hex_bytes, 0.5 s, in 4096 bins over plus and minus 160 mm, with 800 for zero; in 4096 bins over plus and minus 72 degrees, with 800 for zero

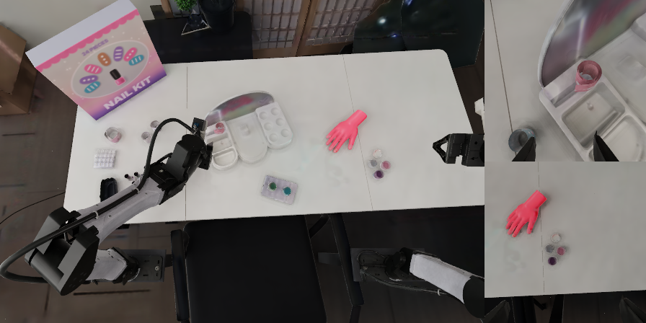R 489 596 227, -2 88 48, 100 2 -1, 92. L -131 806 318, 22 67 71, 96 1 -30, 45. Camera 898, -1 95 31, 100 1 0

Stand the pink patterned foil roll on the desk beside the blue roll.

80080080080080080000083F9108F77F67F880D7FB
